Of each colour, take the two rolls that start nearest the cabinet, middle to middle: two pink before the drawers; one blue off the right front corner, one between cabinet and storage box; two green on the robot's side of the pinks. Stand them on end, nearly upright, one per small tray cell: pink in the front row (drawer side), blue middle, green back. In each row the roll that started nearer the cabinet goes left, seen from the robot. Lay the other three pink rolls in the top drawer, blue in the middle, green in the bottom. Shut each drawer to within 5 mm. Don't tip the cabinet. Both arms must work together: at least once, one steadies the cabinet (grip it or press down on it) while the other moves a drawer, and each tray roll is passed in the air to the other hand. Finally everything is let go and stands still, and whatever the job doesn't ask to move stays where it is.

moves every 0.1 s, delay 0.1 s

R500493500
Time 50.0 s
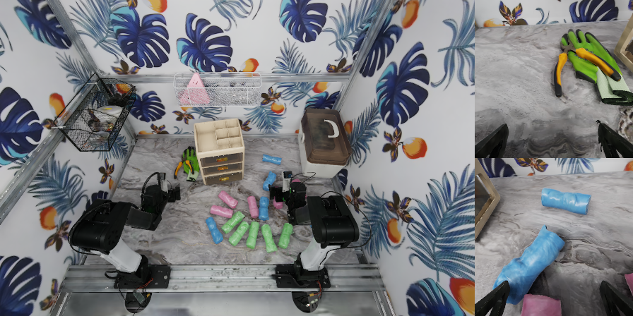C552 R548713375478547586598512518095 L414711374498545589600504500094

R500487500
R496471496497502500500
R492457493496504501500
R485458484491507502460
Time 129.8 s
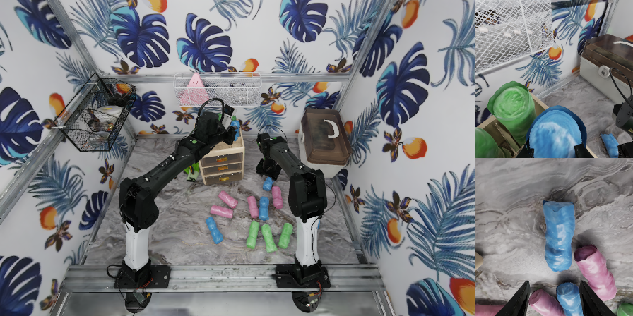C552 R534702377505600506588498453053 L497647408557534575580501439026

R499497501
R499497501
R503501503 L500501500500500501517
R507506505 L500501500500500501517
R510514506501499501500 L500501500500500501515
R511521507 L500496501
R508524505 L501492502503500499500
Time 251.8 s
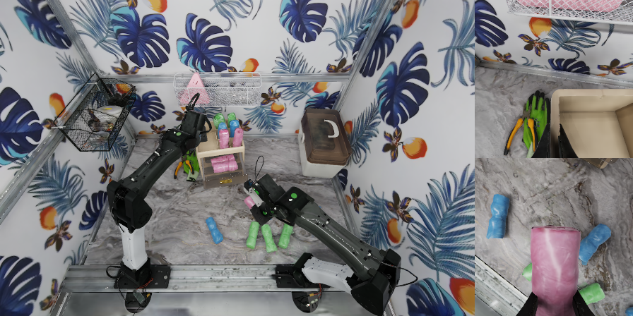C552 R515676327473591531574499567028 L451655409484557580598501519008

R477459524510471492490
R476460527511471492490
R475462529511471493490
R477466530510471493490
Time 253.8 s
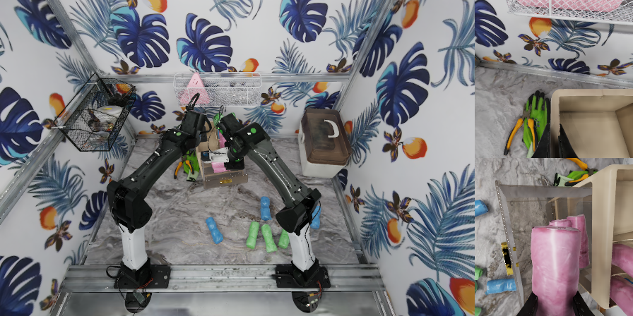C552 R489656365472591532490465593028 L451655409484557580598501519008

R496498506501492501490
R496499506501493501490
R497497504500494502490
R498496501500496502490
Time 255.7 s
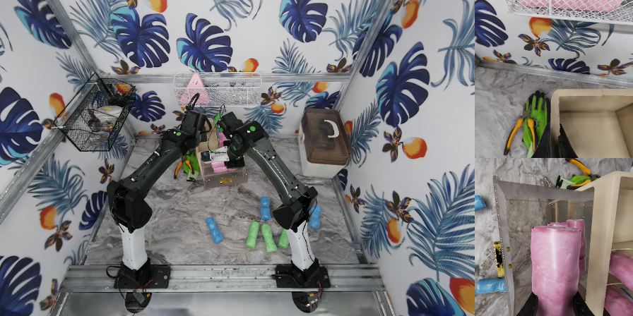C552 R488657366470591530484464592027 L451655409484557580598501519008

R499496500
R500496500
R500498500
hold
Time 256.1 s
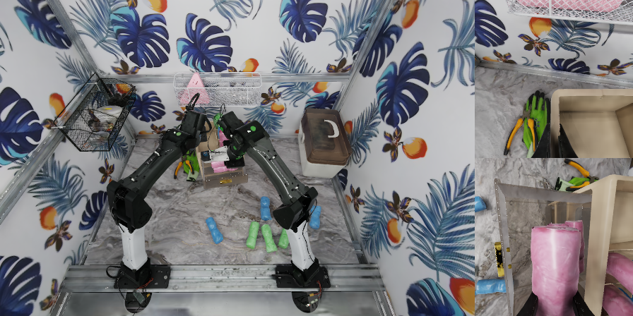C552 R488656366469590530483464592027 L451655409484557580598501519008

hold
R501506499498500499490
R501513499495500499490
R501526498490500498490
R502540496486500497490
R501544498485500496490
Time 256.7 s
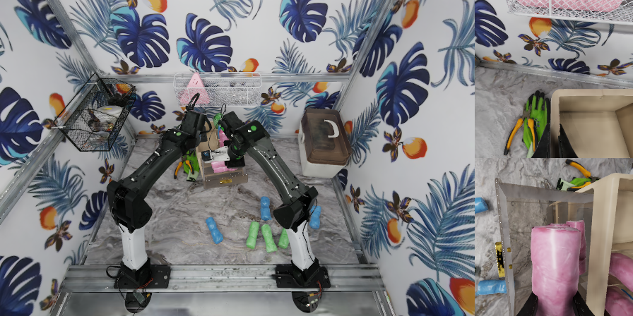C552 R488659366469592525484469594027 L451655409484557580598501519008

R499542500487499496490
R496532504490499498490
R497528504492499499490
R498521506495500499490
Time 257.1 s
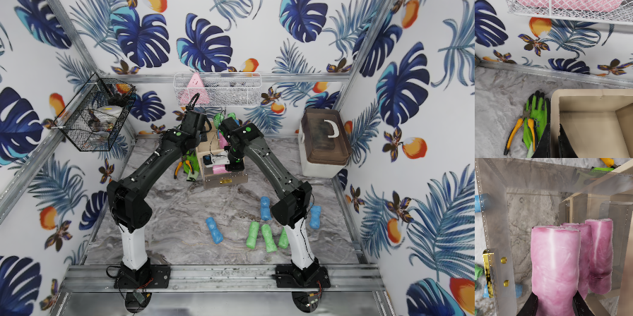C552 R488670367472595515483479596027 L451655409484557580598501519008

R498515507499500500490
R498511504499499499516
R499509501499499499516
R500506499499499499514
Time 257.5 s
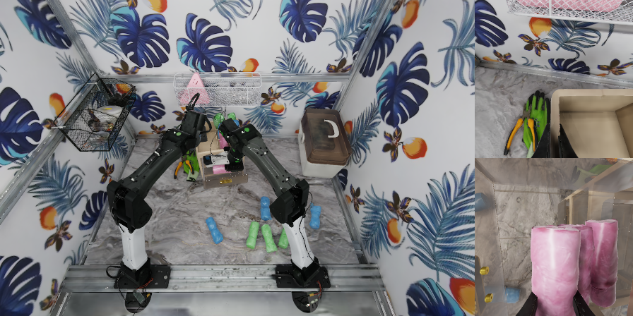C552 R488672369471595516483479596041 L451655409484557580598501519008

R500506499
R501507498
R501507497497500498500
R502500497500500499500
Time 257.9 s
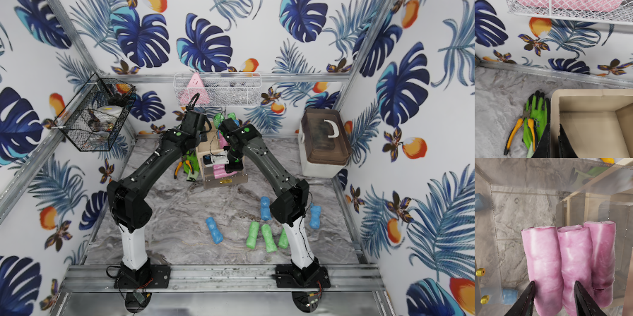C552 R487671370471594517483478596042 L451655409484557580598501519008

R502492497503500499500
R503476498510501501500
R505460498515502503500
R512449501518507507526
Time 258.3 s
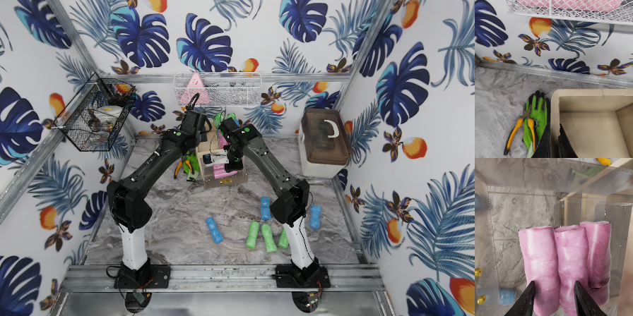C552 R487669371470593521484473595042 L451655409484557580598501519008

R515444502517512512526
R519450505514516515513
R520456508512519516500
R522459511511521518500
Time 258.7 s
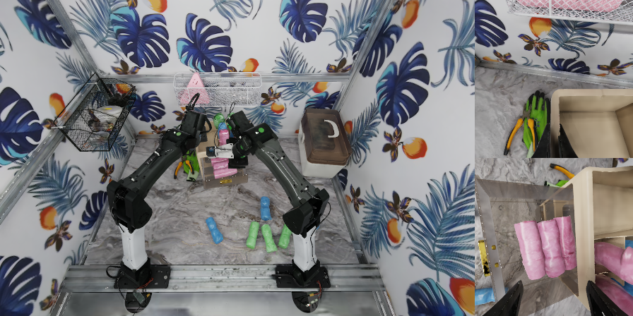C552 R492652371461583539498456590067 L451655409484557580598501519008

R520459510510521519500
R518458504510521521500
R517457499510521522500
R510470487509521522500
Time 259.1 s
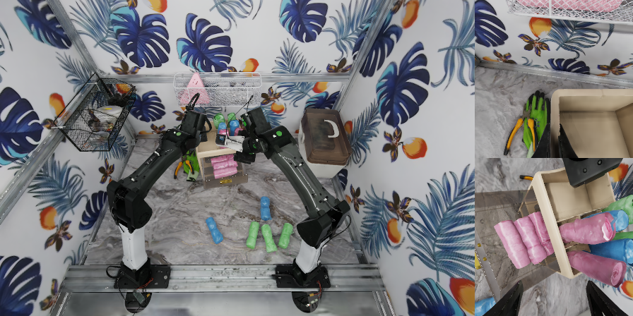C552 R498641371455572554522451584067 L451655409484557580598501519008

R503481480509522523500
R496498477508523524500
R488506478509523525500
R486510484509525526500
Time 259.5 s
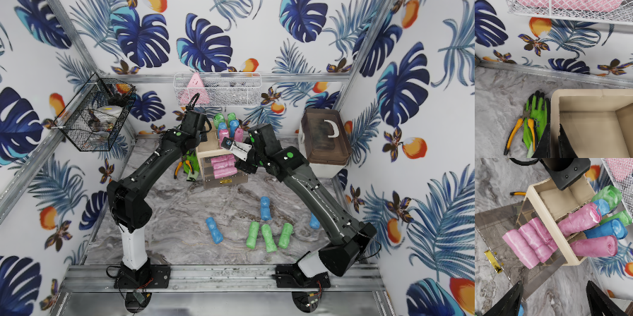C552 R498643360453561564544454577067 L451655409484557580598501519008

R487509489509527527500
R488508491509528528500
R490507491509529529500
R491508491509530529500
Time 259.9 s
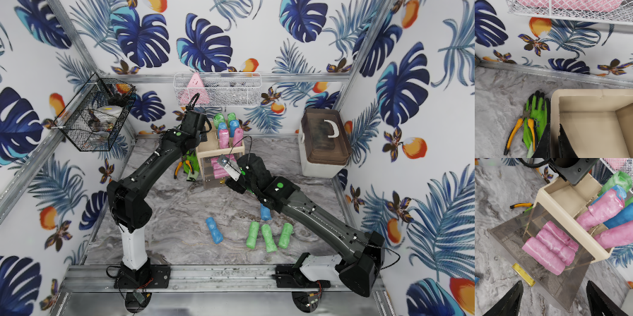C552 R492654352456551574565461565067 L451655409484557580598501519008

R493508492508530529500
R496508493507530529500
R499507495507528527500
R501506497506525523500
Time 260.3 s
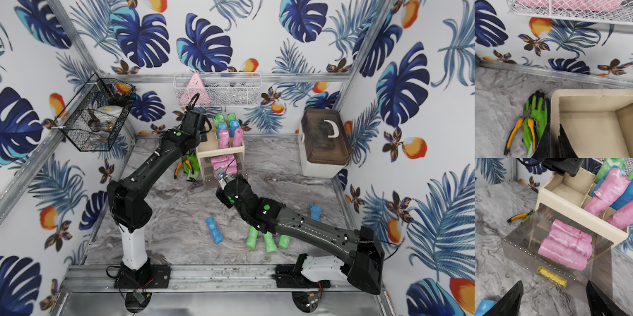C552 R487660346463539584583474549067 L451655409484557580598501519008

R503509500505523520500
R504508501504520517500
R506508501503518515500
R506507501503516513500
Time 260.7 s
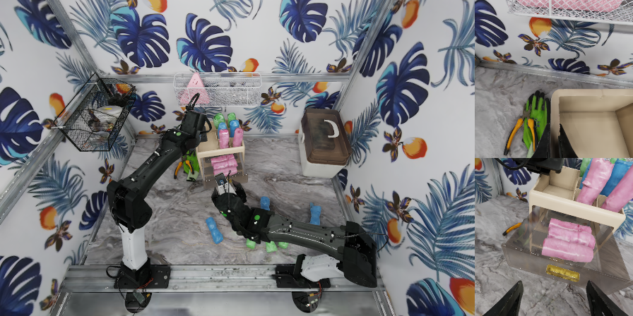C552 R485664345471533590593485535067 L451655409484557580598501519008

R506507500503514511500
R506507500503512509500
R508507502502511509500
R510506504502512509500
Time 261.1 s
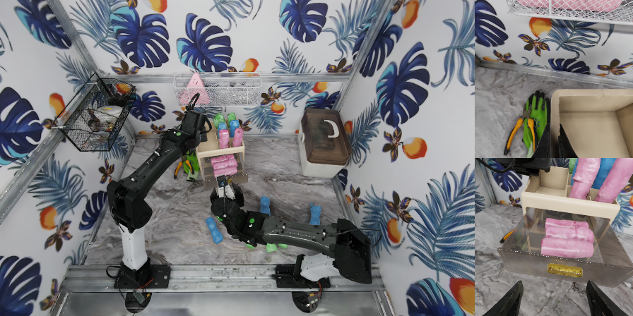C552 R485666345476530592596492527067 L451655409484557580598501519008

R510506505502511508500
R509506504502509506500
R509505502502507504500
R508503501502506502500
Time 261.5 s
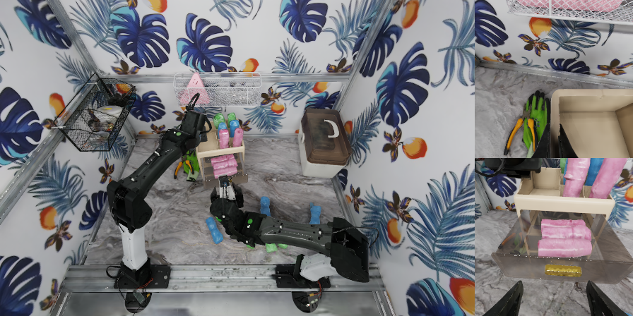C552 R485666346479528594597498522067 L451655409484557580598501519008

R508503501501505502500
R508504501501505501500
R507504501501505501500
R507504500501505501500
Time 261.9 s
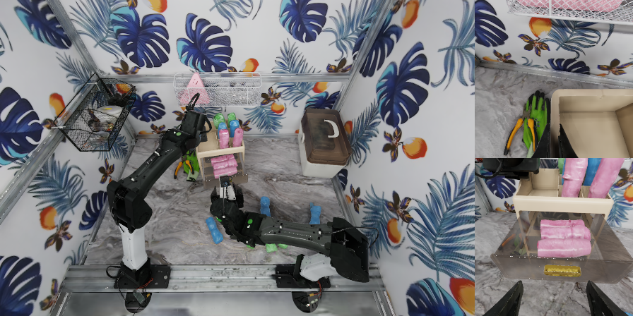C552 R485666346479528594598498522067 L451655409484557580598501519008

R507504500501505501500
R507504501501505500500
R507504501501505500500
R507504501501505500500
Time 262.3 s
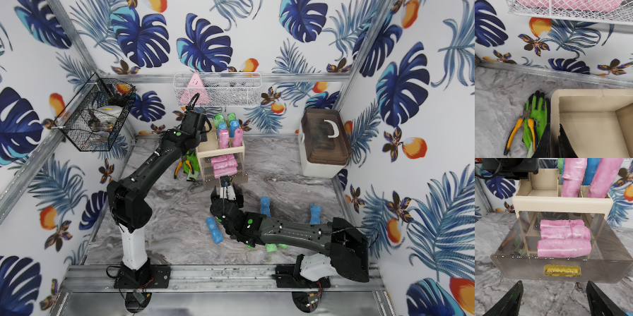C552 R485666346480528594598499522067 L451655409484557580598501519008

R507503501501505500500
R507503501501505500500
R507503501502504500500
R507503500502504500500
R507503500501504500500
R507504500501504500500
R507504500501505500500
R507504500501504499500
R507504500501504499500
R508504501501505499500
R507504500501504499500
R507504500501504499500
R507504500501504499500
R508504501501504499500
R507505504501505499500
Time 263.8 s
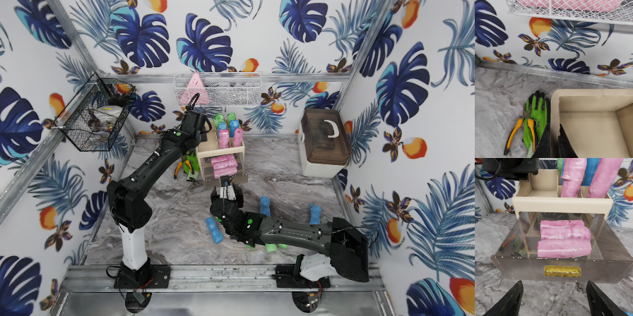C552 R485666346480528594598499521067 L451655409484557580598501519008

R506505507501504499500
R503506516501504500500
R502505524501503500500
R497504533
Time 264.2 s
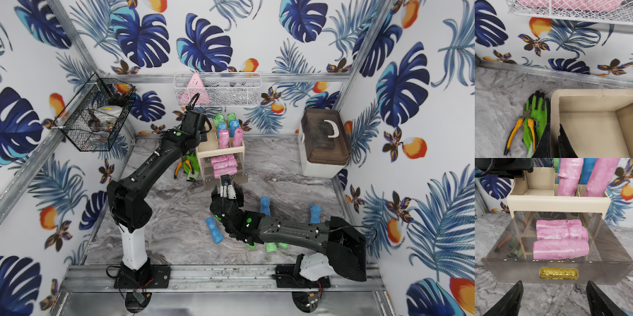C552 R487669350484528595598498518067 L451655409484557580598501519008

R492499538
R488493542502499503500
R487491544503499503500
R489491534503499503500
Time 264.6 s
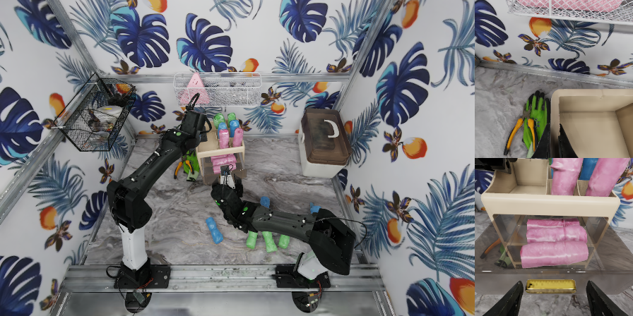C552 R485671363485530594599497516067 L451655409484557580598501519008

R489491535503498503500
R489491537503498503500
R490491532503498503500
R490492529503499503500
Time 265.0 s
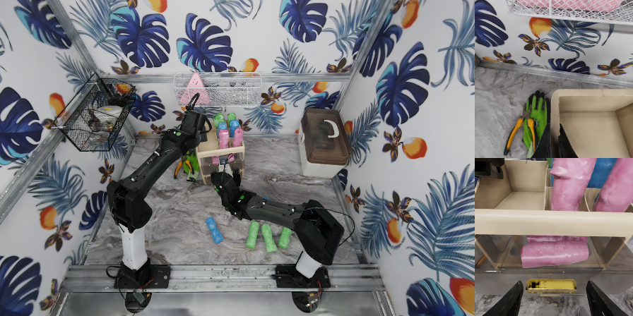C552 R483671374485529594599498517067 L451655409484557580598501519008

R491492527502499502500
R491492527502499502500
R492492526502499502500
R494493519502499502500
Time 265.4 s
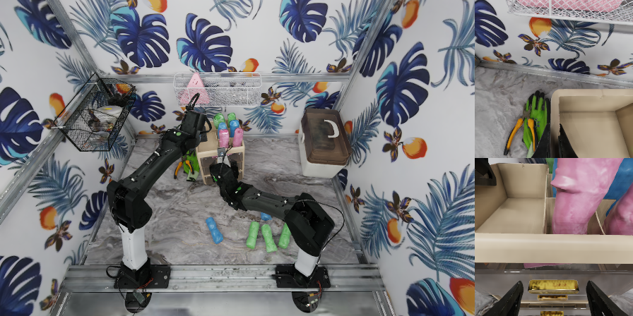C552 R481671382484529594598498517067 L451655409484557580598501519008

R495494514
R497494509
R497494507
R498494507502500502500
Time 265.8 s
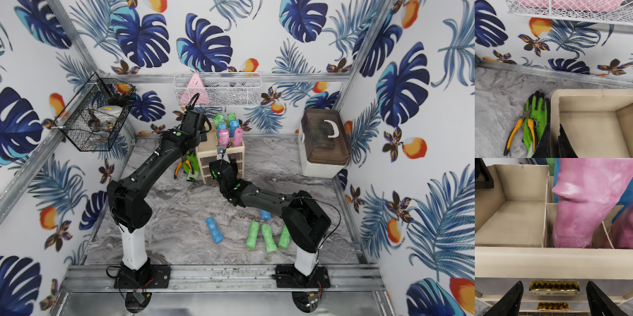C552 R481671383484530594598498518067 L450655409484557580598501519008

R498494508502501502500
R499494502503501502500
R500494497503501502500
R501496485503500502500
R504499474503500502500
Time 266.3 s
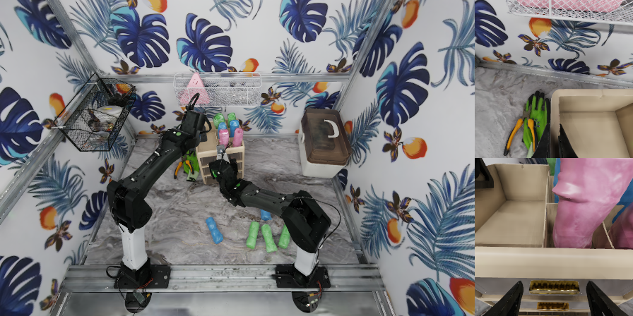C552 R481671383484530594598498518067 L450655409484557580598501519008

R506509474502501502500
R505511480504502504500
R505517492504503505500
R504521498504503505500
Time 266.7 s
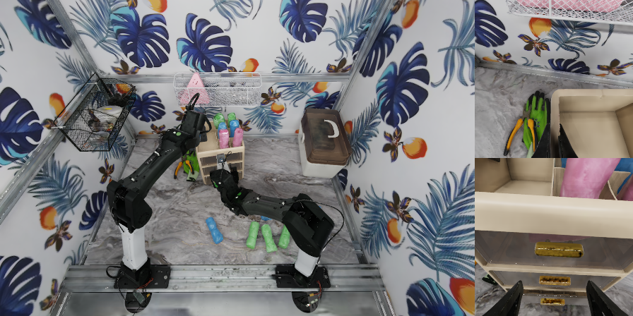C552 R482679376483531593598495520067 L450655409484557580598501519008

R501520501504503505500
R500520506503503504500
R500517508503503503500
R500512510503503503500
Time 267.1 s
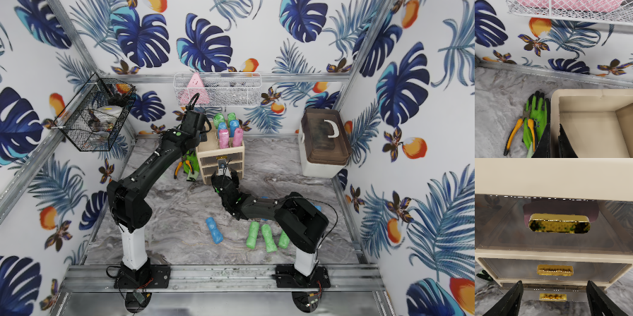C552 R481685377482530594598497519067 L450655409484557580598501519008

R501507506502502503500
R502502508502502503500
R501498509502502503500
R499499510502501502500
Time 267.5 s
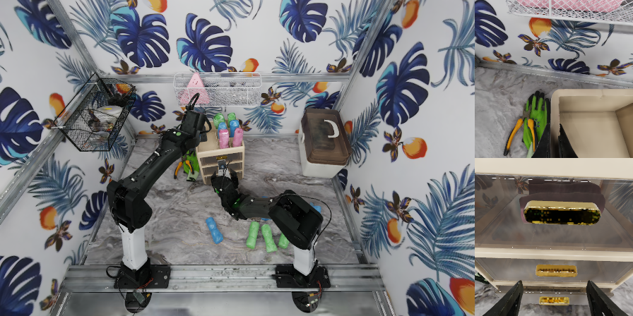C552 R482687379483529594598497518067 L450655409484557580598501519008

R497499511
R497497509
R497495509502500502500
R497495509
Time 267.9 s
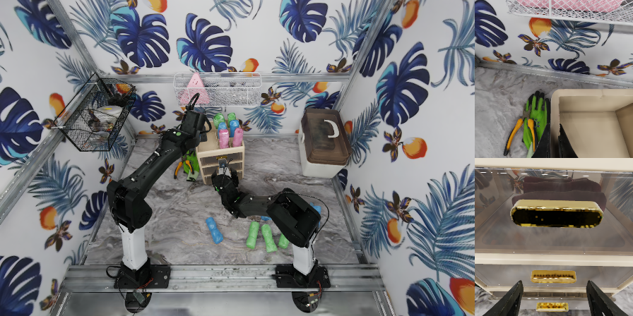C552 R482688381484529594598498518067 L450655409484557580598501519008

R496496508
R497497506
R498498503
R498498503
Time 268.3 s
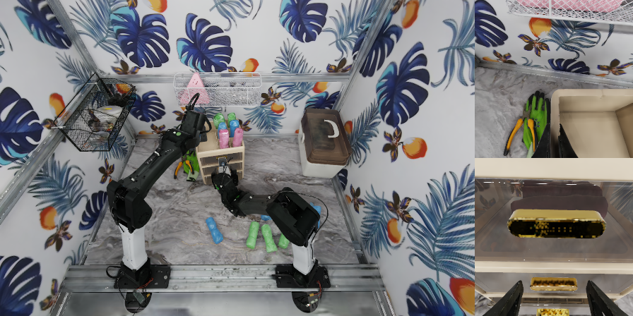C552 R481688382483529594598498518067 L450655409484557580598501519008

R498498503
R498498503
R498498503
R498498503
R499497502
R500497502
R500497501
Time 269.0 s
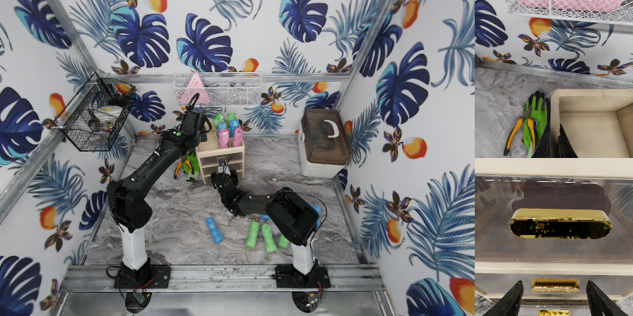C552 R481688382483528595598498518067 L450655409484557580598501519008

R500497501
R500498501
R500498501
hold
R500499501500501501460
R500499501500501501460
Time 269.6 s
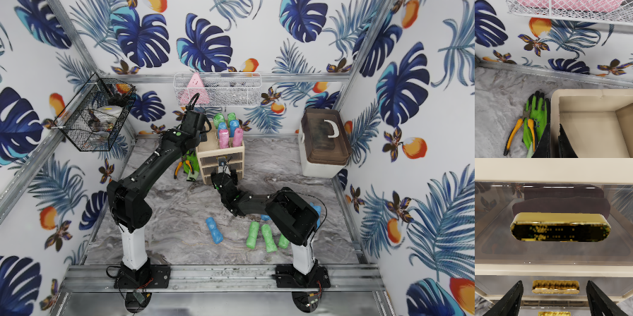C552 R481688383483528595598499518049 L450655409484557580598501519008

R501499500500501501460
R500499500500500501460
R500499500500500501460
R500499500500500501460
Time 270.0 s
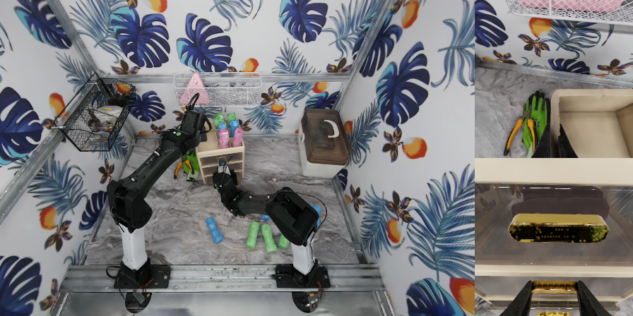C552 R481688383483527595598499518047 L450655409484557580598501519008

R501499494
R502499487
R505500473
R510500460
R509499462
R509499461
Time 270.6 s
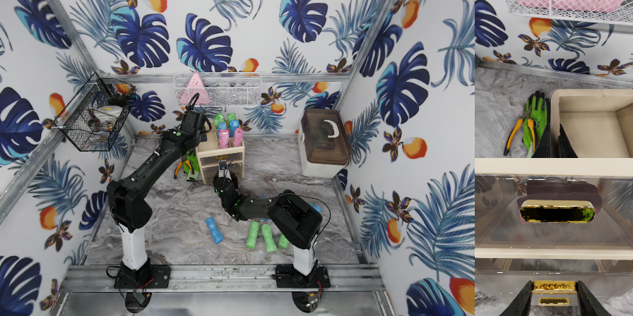C552 R482688375483527595598498518047 L450655409484557580598501519008

R510499459
R509499461
R510498459
R510498457
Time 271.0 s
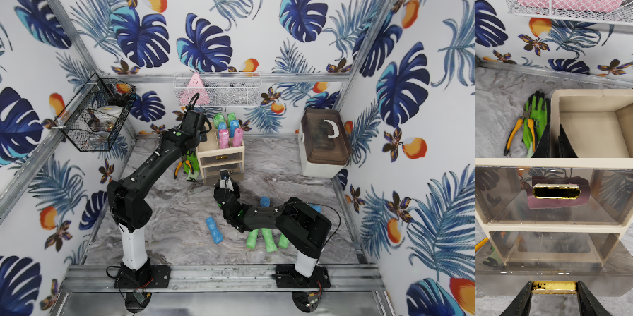C552 R484688365483527595598498518047 L450655409484557580598501519008

R509498463
R508498468
R507497473
R507497476
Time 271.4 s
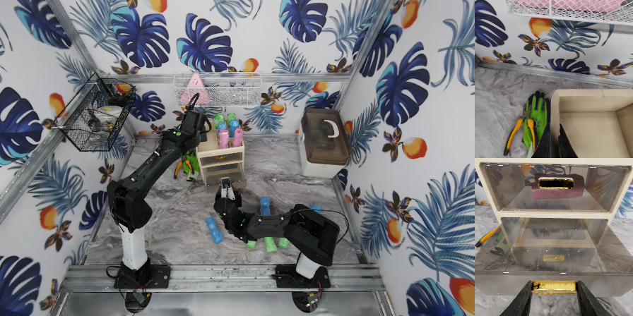C552 R486688356483527595598498518047 L450655409484557580598501519008

R506497480
R505497486
R504497489
R504497491500501500518
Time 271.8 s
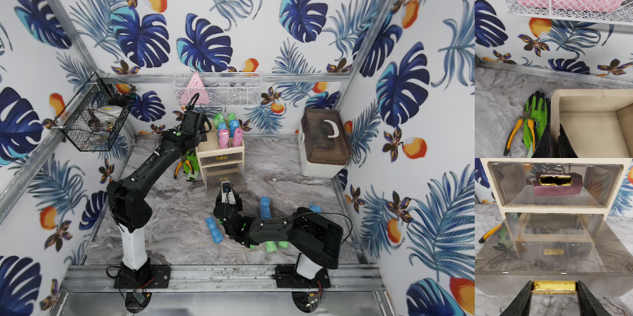C552 R486688353484527595598498517047 L450655409484557580598501519008

R504497492500500500518
R504497492500500500516
R506497494
R507497495
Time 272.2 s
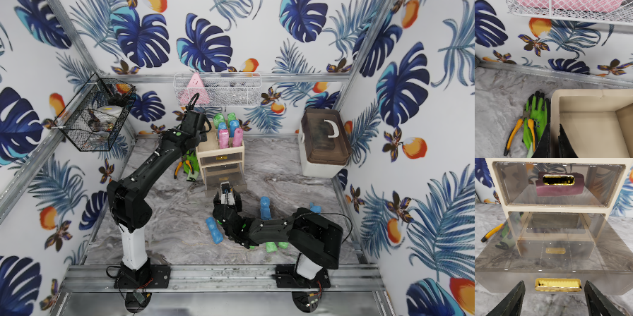C552 R485687352483527595598499518063 L450655409484557580598501519008

R507497495
R508496488
R509495481499501500500
R508494471492499497493
R509496467486498495493
R507500466480497492500
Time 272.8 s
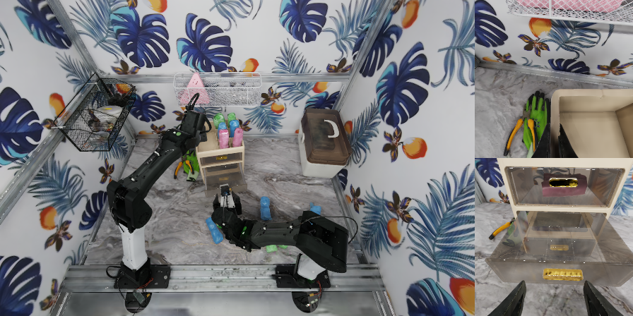C552 R485685346480531593598499521058 L450655409484557580598501519008

R503505466476496490500
R503516465473495487500
R504524463471494485500
R506528462470493484500
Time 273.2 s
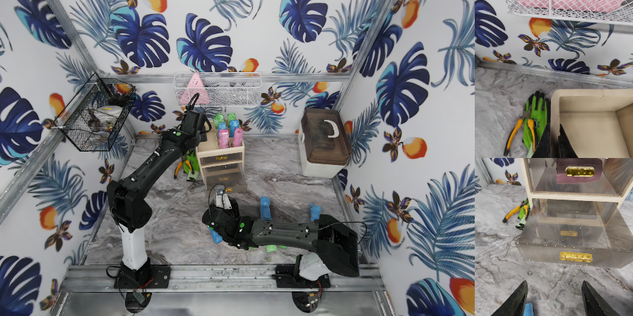C552 R481682338476551583596500528058 L450655409484557580598501519008

R505530462470493484500
R504532462470493484500
R503531462470493484500
R503530463470492485500
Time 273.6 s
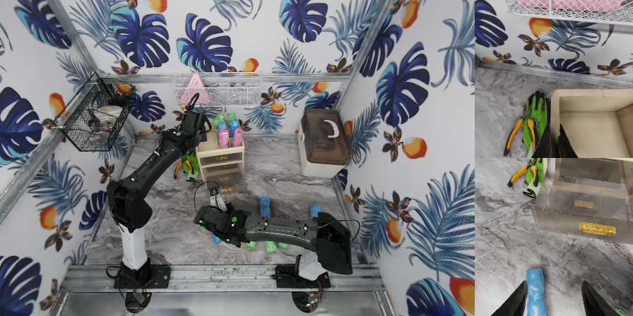C552 R477688329477573564593498536058 L450655409484557580598501519008

R504528464472493486500
R508522471478495488500
R509520476481496489500
R509517480483497490500
